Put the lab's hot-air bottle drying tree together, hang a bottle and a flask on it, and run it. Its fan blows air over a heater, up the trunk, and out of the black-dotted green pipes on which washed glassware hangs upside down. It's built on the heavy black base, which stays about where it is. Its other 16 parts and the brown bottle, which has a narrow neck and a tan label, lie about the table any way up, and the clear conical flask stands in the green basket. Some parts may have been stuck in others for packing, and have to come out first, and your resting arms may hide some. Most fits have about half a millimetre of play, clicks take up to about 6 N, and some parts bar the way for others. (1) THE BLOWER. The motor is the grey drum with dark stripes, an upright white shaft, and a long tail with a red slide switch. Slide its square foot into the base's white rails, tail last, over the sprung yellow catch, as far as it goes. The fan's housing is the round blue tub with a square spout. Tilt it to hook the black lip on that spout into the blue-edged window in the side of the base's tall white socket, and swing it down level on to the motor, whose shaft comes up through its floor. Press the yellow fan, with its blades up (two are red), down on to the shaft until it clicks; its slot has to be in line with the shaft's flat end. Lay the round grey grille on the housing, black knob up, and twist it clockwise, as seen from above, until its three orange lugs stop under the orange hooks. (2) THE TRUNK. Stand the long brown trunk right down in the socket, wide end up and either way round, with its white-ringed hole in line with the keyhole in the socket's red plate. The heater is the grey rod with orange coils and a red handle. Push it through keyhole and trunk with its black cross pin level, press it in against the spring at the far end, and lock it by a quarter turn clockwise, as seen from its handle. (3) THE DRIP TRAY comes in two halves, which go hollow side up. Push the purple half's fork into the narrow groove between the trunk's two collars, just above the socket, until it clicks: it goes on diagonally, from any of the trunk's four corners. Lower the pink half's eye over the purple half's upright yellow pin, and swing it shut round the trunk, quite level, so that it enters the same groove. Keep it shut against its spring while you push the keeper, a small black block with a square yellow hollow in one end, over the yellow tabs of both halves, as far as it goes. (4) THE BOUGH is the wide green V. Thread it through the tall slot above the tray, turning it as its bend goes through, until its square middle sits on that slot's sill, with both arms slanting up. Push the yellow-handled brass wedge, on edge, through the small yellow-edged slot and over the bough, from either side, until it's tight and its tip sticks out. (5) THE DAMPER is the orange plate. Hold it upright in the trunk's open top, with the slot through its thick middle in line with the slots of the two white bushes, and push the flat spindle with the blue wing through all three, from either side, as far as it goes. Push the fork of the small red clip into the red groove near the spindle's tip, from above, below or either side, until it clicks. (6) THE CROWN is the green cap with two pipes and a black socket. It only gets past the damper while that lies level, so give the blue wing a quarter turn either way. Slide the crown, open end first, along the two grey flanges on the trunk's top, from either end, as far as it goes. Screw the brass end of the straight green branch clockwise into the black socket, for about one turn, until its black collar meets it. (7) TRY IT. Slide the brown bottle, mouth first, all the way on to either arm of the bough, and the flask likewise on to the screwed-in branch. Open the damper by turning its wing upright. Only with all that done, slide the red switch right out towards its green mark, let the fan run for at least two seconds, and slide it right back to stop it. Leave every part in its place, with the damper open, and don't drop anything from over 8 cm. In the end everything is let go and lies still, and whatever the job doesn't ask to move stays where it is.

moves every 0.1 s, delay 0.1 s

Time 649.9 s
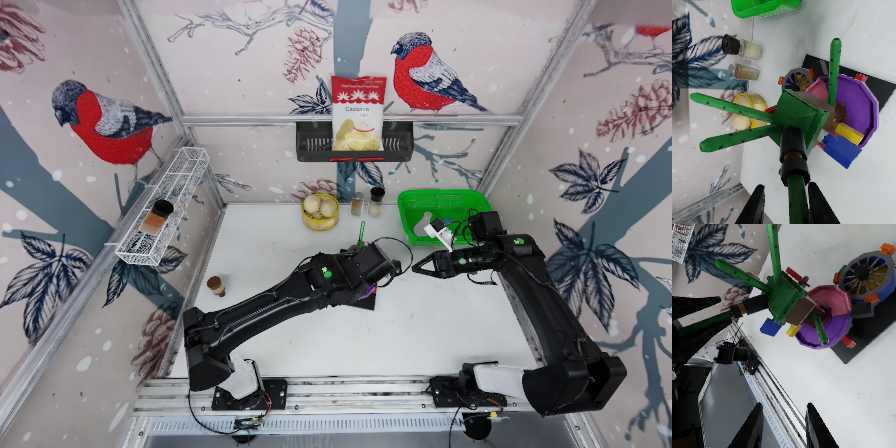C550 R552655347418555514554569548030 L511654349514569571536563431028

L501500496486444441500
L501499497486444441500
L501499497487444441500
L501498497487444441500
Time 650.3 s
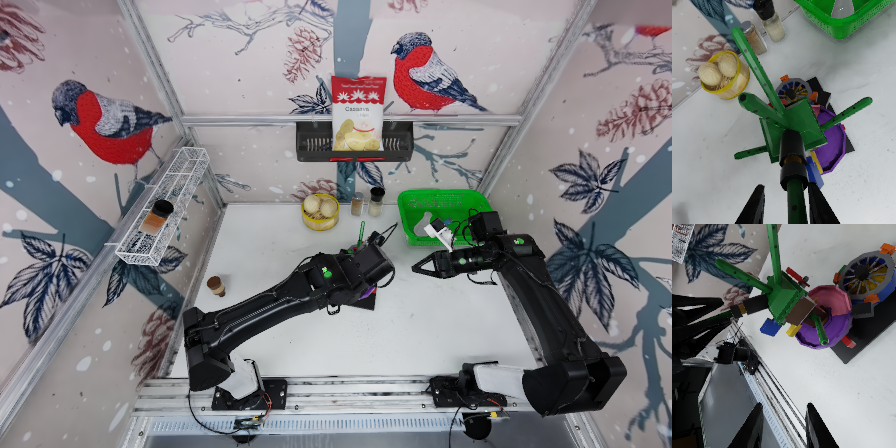C550 R552655347418555514554569548030 L511655349515570570594512469028

L501498497487444441500
L501498497487444441500
L501498496487444441500
L501498496487445442500
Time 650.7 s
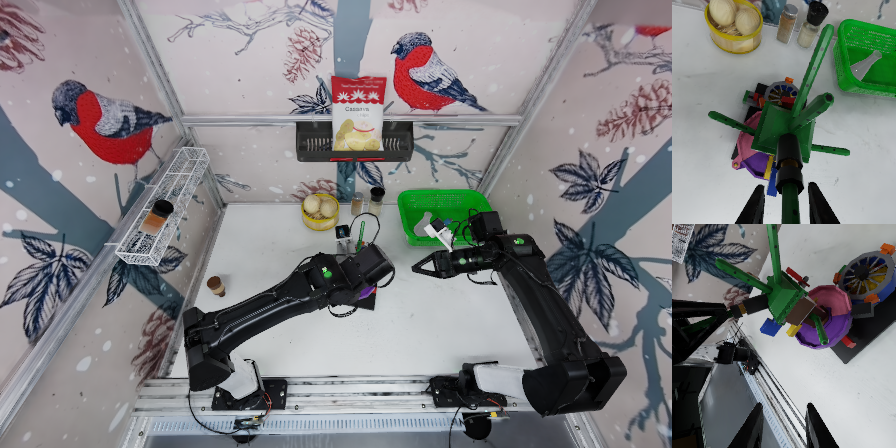C550 R552655347418555514554569548030 L511655349515569570591463517028

L501498496487445442500
L501498497490460458500
L501498497494476474500
L500498497497488487500
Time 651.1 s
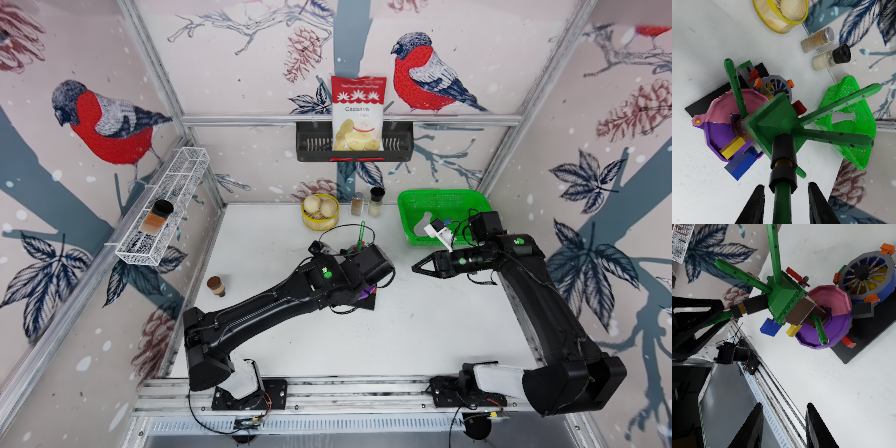C550 R552655347418555514554569548030 L512655349515569570551433555028

L500498497498495494500
L500498497499498497500
L500497497
L500498497
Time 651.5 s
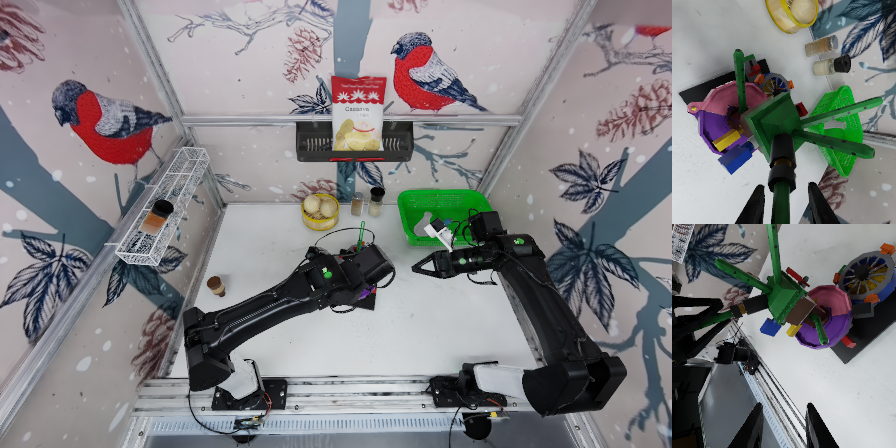C550 R552655347418555514554569548030 L512655348515569570544431558028

L500498498
L499497499
L499497499
L499498500
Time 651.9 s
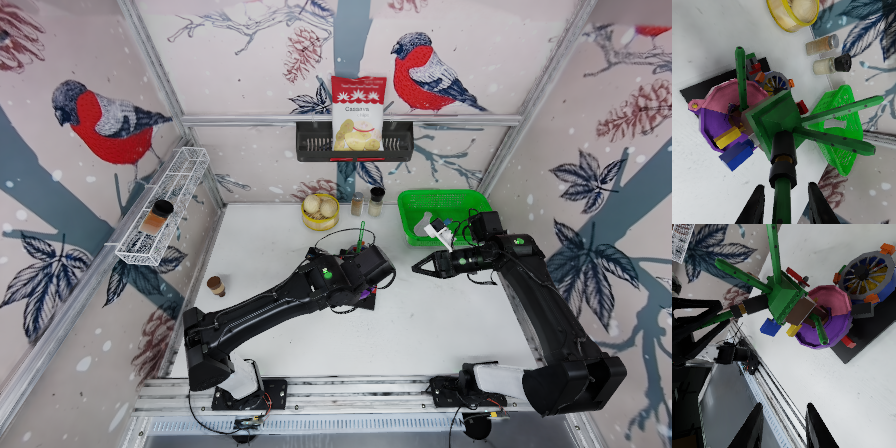C550 R552655347418555514554569548030 L512654348515570570544432558028

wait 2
L500500499
L500501498
L500501498500501501494
L499501499500500501494
L499501500500500501489
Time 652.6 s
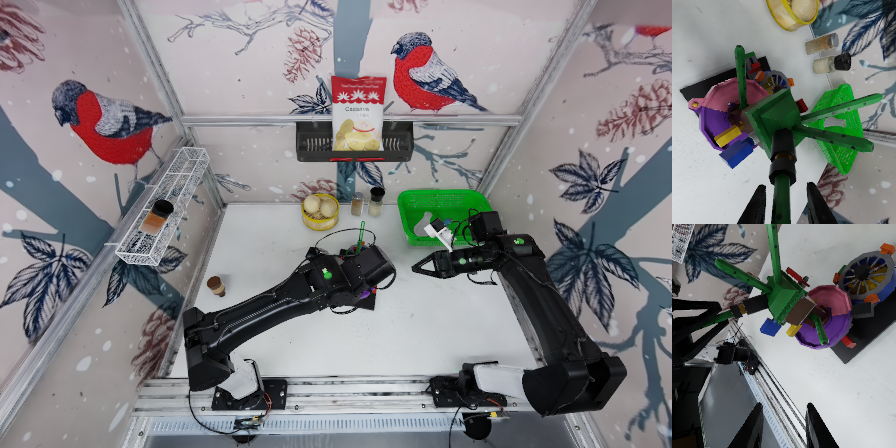C550 R552655347418555514554569548030 L512654348515570570544432558022

L499501500500500501489
L499500500500500500490
L499500500500500500493
L500500500501500500494
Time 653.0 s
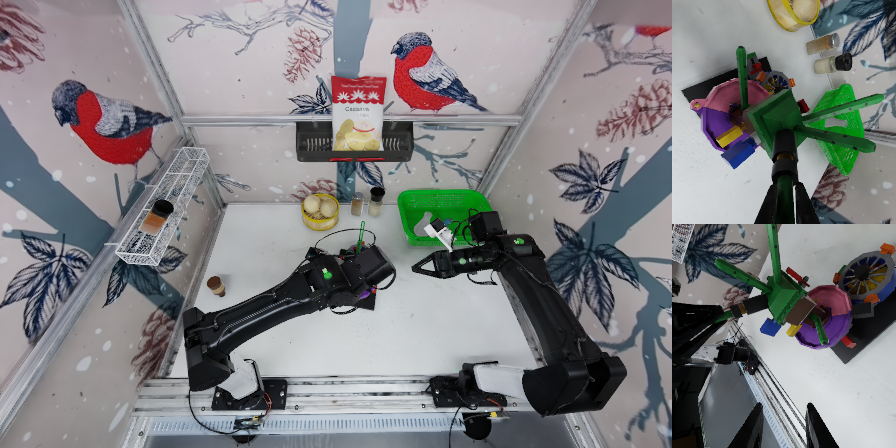C550 R552655347418555514554569548030 L512654347515570570544432558011

L500500500501500500495
L500500500500500500495
L500500501503513513504
L500500501506526527500
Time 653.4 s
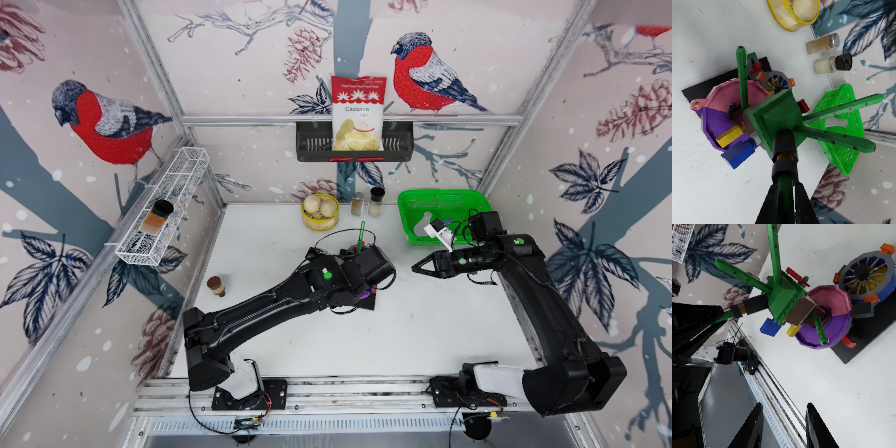C550 R552655347418555514554569548030 L512654347515570570547433557011

L500501501509537538500
L500501501510542543500
L500501501510545546500
L500501501511546547500
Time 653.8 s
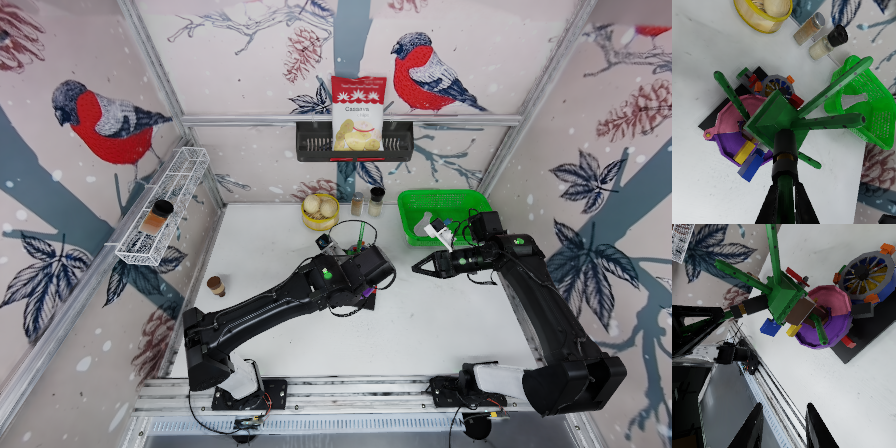C550 R552655347418555514554569548030 L512654347515570570585454527011

L499501501511546548500
L499502501511547548500
L499502501511547549500
L499502501511547549500
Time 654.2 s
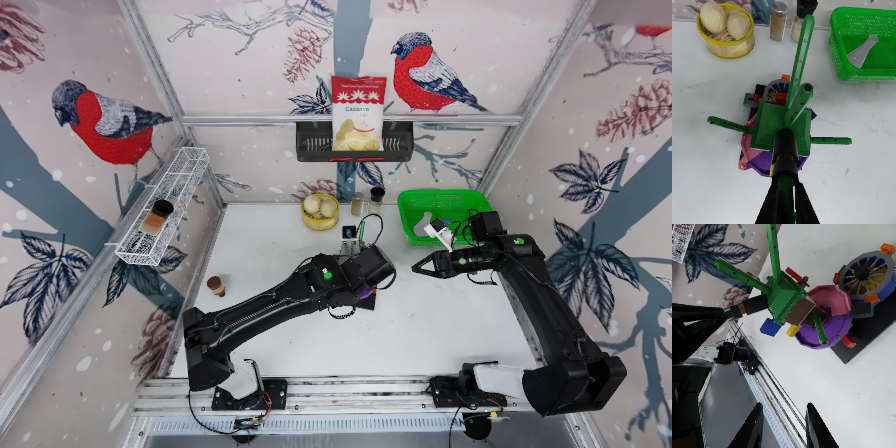C550 R552655347418555514554569548030 L512654348516570570598497481011

L499502501511547549500
L499502502511547549500
L499502502511547549500
L499502502511546548500
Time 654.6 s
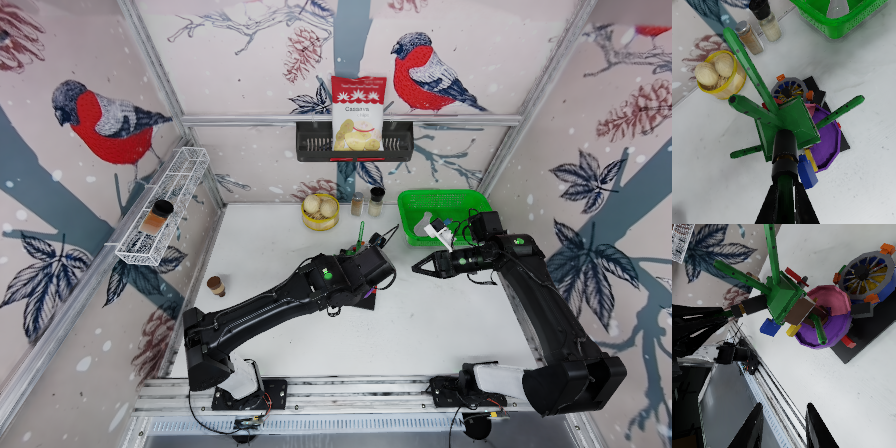C550 R552655347418555514554569548030 L512655348516570569565546439011

L499502502511546548500
L499501502511546548500
L499501502511546548500
L499501502511546548500
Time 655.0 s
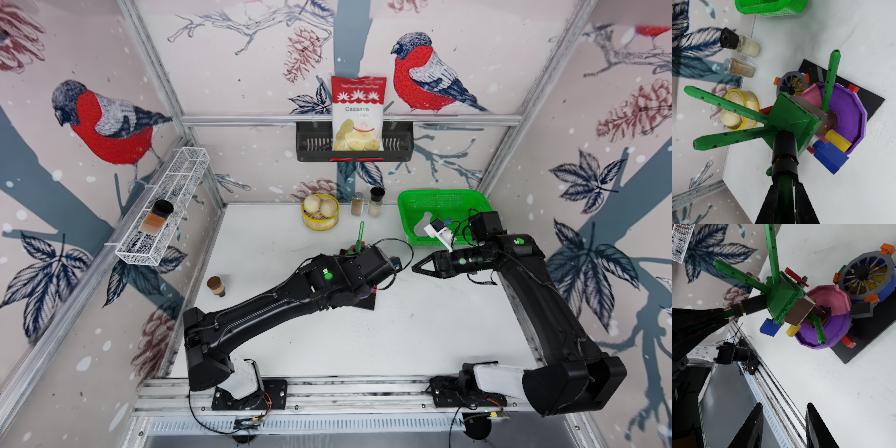C550 R552655347418555514554569548030 L512655348516570569505569428011

L499501502511546548500
L499501502511546548500
L499500502511546548500
L499500503511547548500
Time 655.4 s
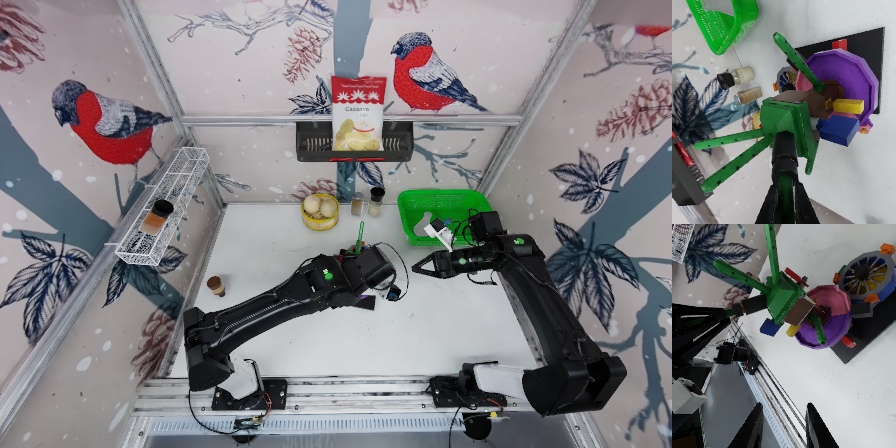C550 R552655347418555514554569548030 L512655348515571569451566443011

L499500503511547548500
L500500503511547548500
L500499503508533534500
L500499503506520520500
